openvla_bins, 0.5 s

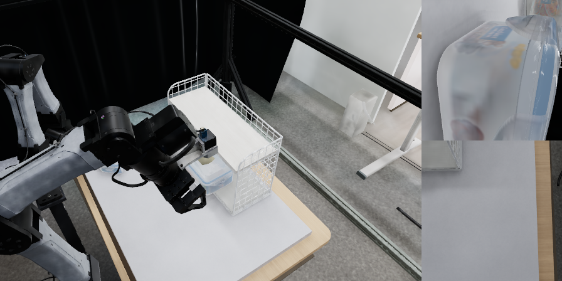R -46 102 731, 42 45 79, 54 57 -62, 95. L -389 45 1211, 94 35 6, 29 -68 -67, 52. Camera 901, 0 -73 -69

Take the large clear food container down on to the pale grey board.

128 128 128 128 128 128 255 137 96 81 128 92 120 152
